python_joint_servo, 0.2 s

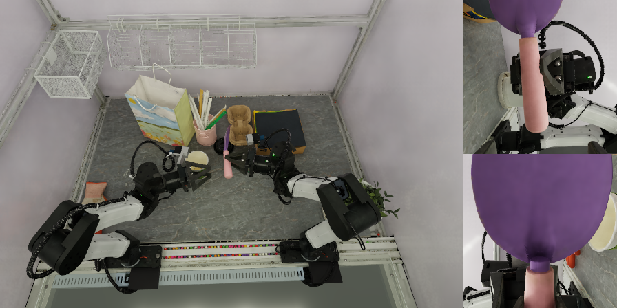R joints 25 84 28 51 -50 82, 273 -36 203, 26 97 -5, 5 -7 -100, 21. L joints -31 72 17 55 44 -82, 219 36 211, 26 -97 -1, -12 -5 99, 65. Camera -174 -30 955, 53 -2 -85, -3 -100 0
right.servo_j([0.433, 1.470, 0.487, 0.891, -0.873, 1.427])
right.gripper.move(0.021)
left.servo_j([-0.539, 1.259, 0.300, 0.954, 0.765, -1.426])
left.gripper.move(0.065)

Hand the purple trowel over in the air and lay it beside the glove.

right.servo_j([0.450, 1.475, 0.517, 0.992, -0.866, 1.445])
right.gripper.move(0.000)
left.servo_j([-0.542, 1.263, 0.310, 1.004, 0.770, -1.441])
